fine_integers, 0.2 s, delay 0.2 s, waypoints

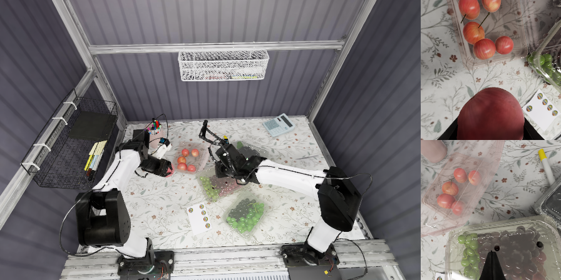R 330 10 138, 58 31 -76, 25 -95 -20, 0. L 325 246 137, 25 -36 -90, -45 -87 22, 55. Camera -127 64 870, 64 -2 -77, -4 -100 -1
32973,956,13837,-26996,-2575,-9317,0,32522,24601,13744,27270,-5973,4747,5468

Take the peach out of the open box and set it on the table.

32928,948,13735,-26975,-2651,-9448,15,28691,28764,11744,28333,-2440,5181,5170
